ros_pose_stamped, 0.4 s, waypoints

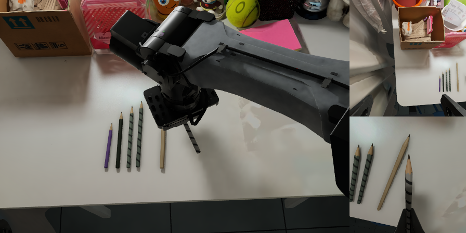R 242 26 65, 0 2 -100, 41 -91 -2, 6. L 273 352 308, 47 -2 -88, -2 -100 1, 94. Camera 0 -5 709, 35 6 -93, 2 -100 -6
right_pose: {position: {x: 0.2418, y: 0.0264, z: 0.0653}, orientation: {x: -0.978, y: -0.210, z: -0.004, w: 0.010}}
right_gripper: {position: 0.0061}
left_pose: {position: {x: 0.2726, y: 0.3521, z: 0.3084}, orientation: {x: 0.970, y: -0.006, z: 0.242, w: 0.007}}
left_gripper: {position: 0.0945}

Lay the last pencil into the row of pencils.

right_pose: {position: {x: 0.2362, y: 0.0741, z: 0.0485}, orientation: {x: -0.998, y: -0.068, z: 0.004, w: 0.000}}
right_gripper: {position: 0.0000}
left_gripper: {position: 0.0946}
